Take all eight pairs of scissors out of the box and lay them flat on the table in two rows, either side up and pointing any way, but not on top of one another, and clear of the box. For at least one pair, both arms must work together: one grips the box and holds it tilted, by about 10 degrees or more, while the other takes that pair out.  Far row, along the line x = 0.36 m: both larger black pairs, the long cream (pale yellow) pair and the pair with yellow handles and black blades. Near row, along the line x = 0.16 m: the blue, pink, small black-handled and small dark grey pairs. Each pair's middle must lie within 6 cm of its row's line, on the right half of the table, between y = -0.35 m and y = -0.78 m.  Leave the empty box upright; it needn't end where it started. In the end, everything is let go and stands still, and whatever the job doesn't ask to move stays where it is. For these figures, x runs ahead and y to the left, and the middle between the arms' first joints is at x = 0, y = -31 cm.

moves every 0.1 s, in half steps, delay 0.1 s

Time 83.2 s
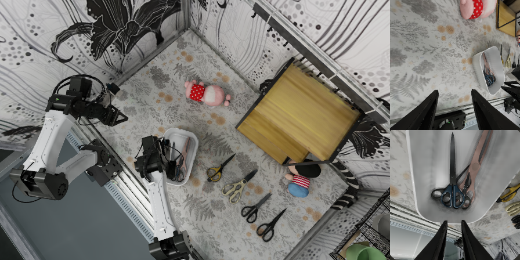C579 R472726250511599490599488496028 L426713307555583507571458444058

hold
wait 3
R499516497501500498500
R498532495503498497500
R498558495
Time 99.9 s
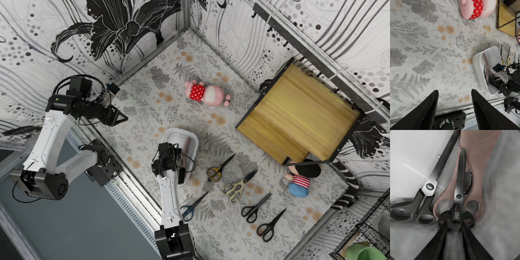C579 R478747243507598481598490485028 L426713307555583507571458444059

R501496503
R501496503
R501496503
R501496503
R501496503
R501496503
R501496503
R501496503
R501496503
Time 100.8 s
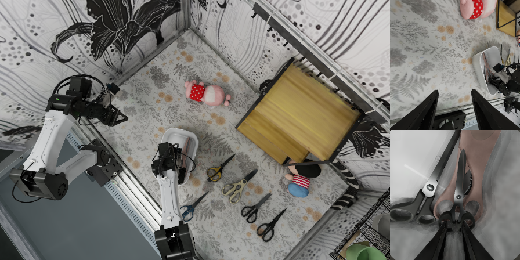C579 R478747243506598481598490484028 L426713307555583507571458444059

R501496503
R501496503
hold
hold
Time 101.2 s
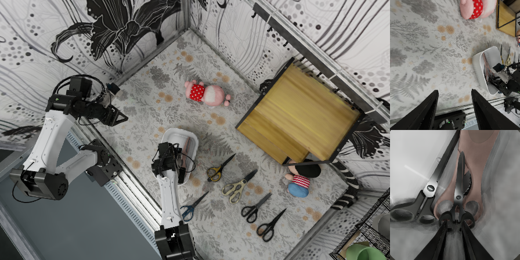C579 R478746244507598482598490484028 L426713307555583507571458444059

hold
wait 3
R502496501499498497473
R502492501499498497473
R497482503500498500484
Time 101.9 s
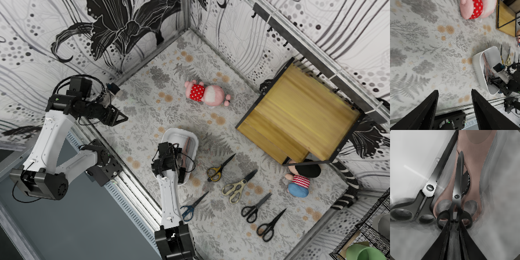C579 R479746244507598482598490484017 L426713307555583507571458444059

R490474503499500502484
R495452502503500503484
R503432503507502505490
R510420491506502507490
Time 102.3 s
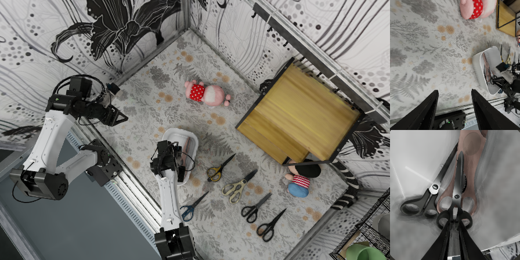C579 R478741245507598483598490484017 L426713307555583507571458444059

R511412483504500506490
R519414473502500507490
R522418466500498506490
R519436467497498507490
